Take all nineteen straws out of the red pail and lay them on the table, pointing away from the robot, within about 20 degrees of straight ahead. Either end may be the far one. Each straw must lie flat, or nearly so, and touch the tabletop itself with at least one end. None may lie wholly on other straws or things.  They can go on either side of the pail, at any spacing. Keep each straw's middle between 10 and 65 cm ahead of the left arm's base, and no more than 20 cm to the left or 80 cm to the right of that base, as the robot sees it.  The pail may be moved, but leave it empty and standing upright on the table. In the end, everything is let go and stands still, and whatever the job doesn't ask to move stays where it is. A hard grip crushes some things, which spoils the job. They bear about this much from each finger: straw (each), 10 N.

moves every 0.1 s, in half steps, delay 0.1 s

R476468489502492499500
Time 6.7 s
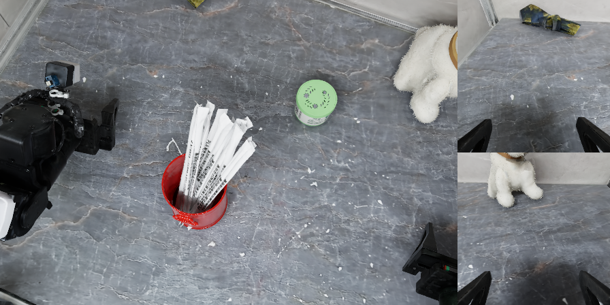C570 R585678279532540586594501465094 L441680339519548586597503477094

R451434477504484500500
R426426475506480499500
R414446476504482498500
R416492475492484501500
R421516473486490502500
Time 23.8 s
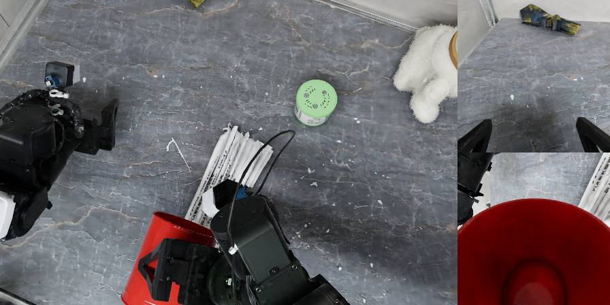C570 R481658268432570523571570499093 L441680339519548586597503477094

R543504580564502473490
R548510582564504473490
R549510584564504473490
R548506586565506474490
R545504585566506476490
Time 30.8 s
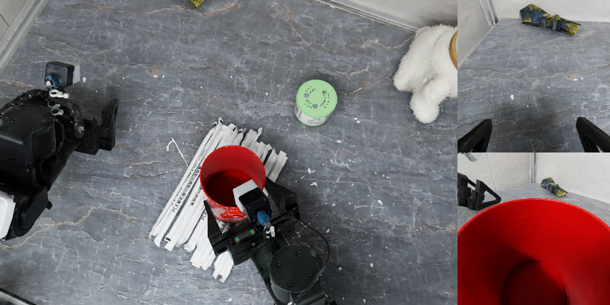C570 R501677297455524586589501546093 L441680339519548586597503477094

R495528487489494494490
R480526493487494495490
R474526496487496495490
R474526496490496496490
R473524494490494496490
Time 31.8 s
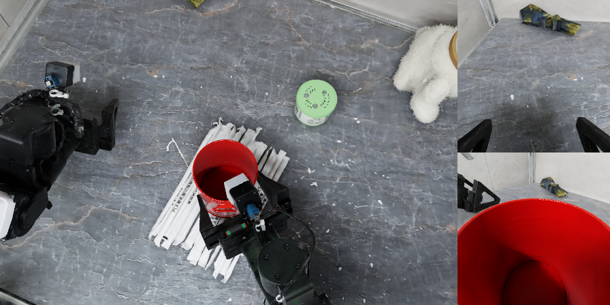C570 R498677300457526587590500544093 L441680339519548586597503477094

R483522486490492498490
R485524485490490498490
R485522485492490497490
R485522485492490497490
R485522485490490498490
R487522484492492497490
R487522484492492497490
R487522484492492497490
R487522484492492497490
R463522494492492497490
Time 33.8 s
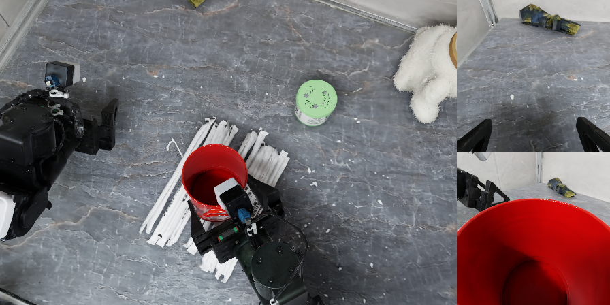C570 R495677298453525585587500549093 L441680339519548586597503477094

R571478472491506495490
R559436481491510495490
R566426492495512498490
R579424501503512501490
R587418511513510505490
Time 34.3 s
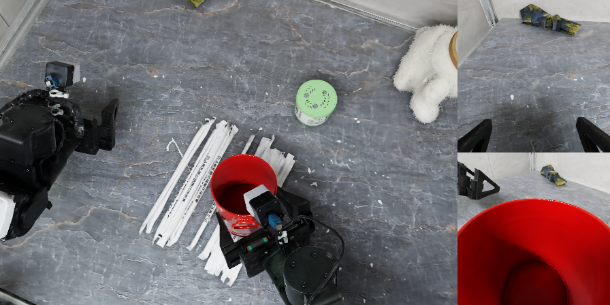C570 R507676293457536583589501545093 L441680339519548586597503477094

R587420515520508507490
R584420514525504507490
R581420516527502508490
R583422517529500507490
R583426517530500505490
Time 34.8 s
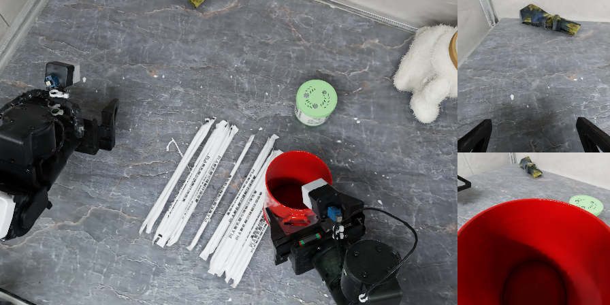C570 R526676293464540584593504538093 L441680339519548586597503477094

R581428516532500504490
R578436515533500501490
R574438516535500500490
R556436520535498500490
R543454519535500500490
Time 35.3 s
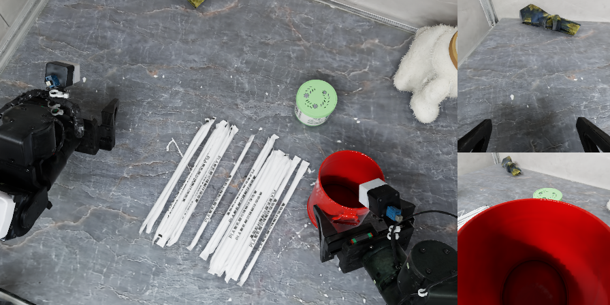C570 R544677294469540586595506532093 L441680339519548586597503477094

R533474516534502499490
R521486515532502497490
R517496508524502496490
R512496503518502497490
R511500500513502499490
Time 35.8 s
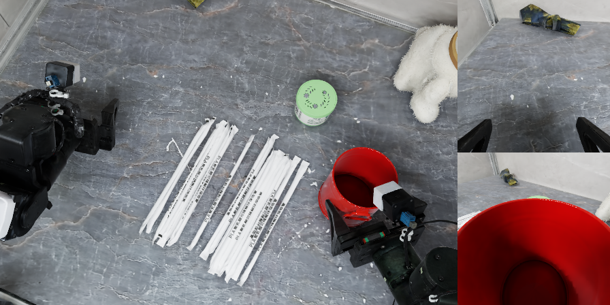C570 R548679296468529590595502533093 L441680339519548586597503477094

R512502497508502499490
R511502495
R511502495502504499514
R510502493
R510504493
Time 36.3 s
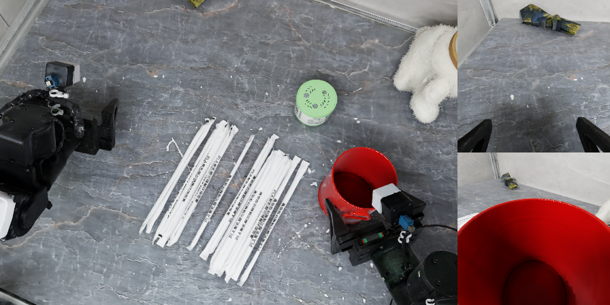C570 R548679297468526591594500533093 L441680339519548586597503477094

R510500493
R510474504511502500500
R516452496519502498500
R521446482523502499500
R523440468523502497500
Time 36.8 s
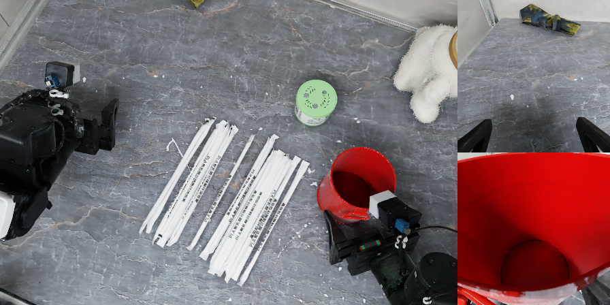C570 R549687293470536588595505531093 L441680339519548586597503477094

R518424466527498497500
R516400471529496496500
R513390470529494496500
R508380477526494495500
R503382481520492496500
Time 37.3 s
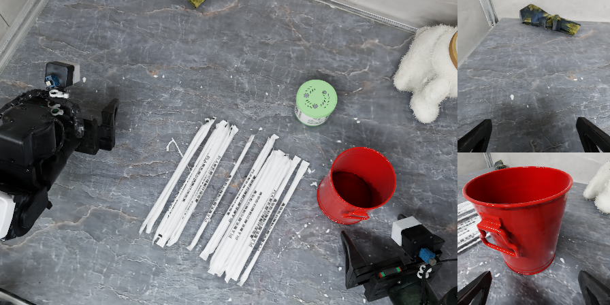C570 R555678283473532591596504528093 L441680339519548586597503477094

R496414491514492496500
R496450495510494498500
R496478502506494498500
R498476505510496498500
R499466509514496496500
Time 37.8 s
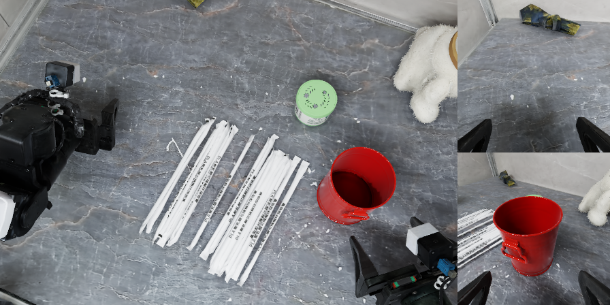C570 R554672281471532590596504529093 L441680339519548586597503477094

R500462511516496496500
R500462511516496496500
R501462513516498496500
R500466511514498496500
R501474508512500497500
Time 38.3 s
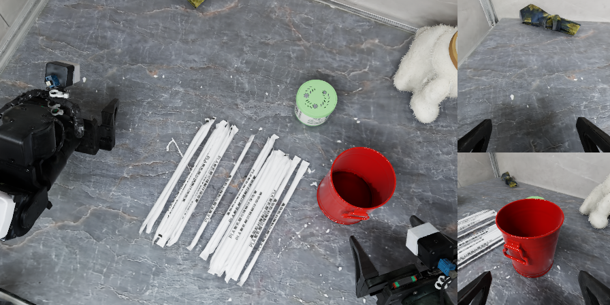C570 R554669281470529591595502531093 L441680339519548586597503477094

R500486504506500499500
hold
hold
hold
R500504500
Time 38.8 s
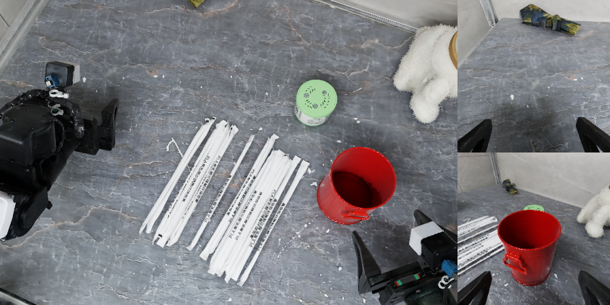C570 R554667282470526592595500531093 L441680339519548586597503477094

R499504498
hold
hold
R500504500
hold
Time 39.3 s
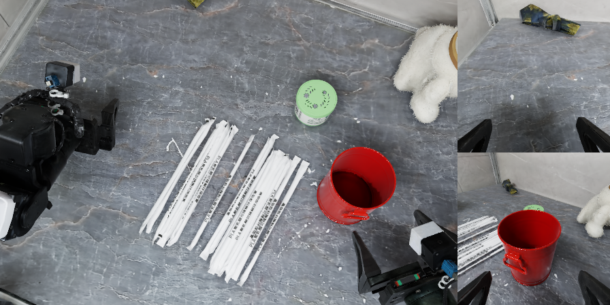C570 R554667282470526592595500531093 L441680339519548586597503477094

hold
hold
hold
hold
hold
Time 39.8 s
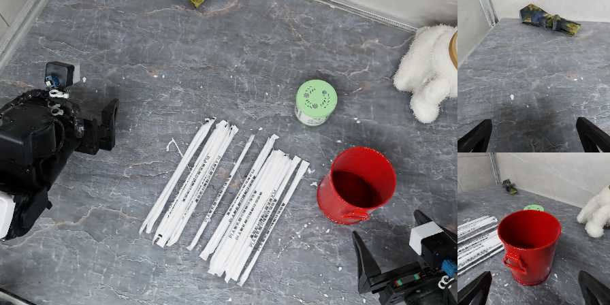C570 R554667282470526592595500531093 L441680339519548586597503477094

done
